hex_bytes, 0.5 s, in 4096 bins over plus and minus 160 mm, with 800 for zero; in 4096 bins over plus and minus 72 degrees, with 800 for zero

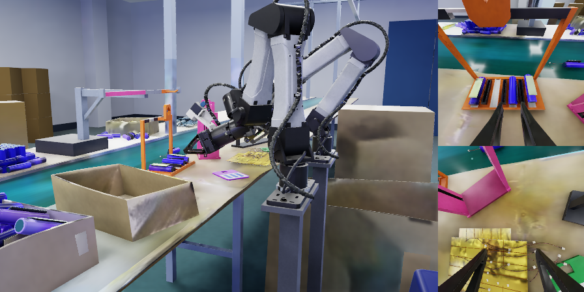R 111 207 1285, -56 83 2, 35 21 91, 74. L -83 200 1057, -87 43 26, 29 0 96, 29. Camera 258, 0 18 98, 100 0 0

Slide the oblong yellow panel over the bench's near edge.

7048329338027F080435E800800800800800800AFD
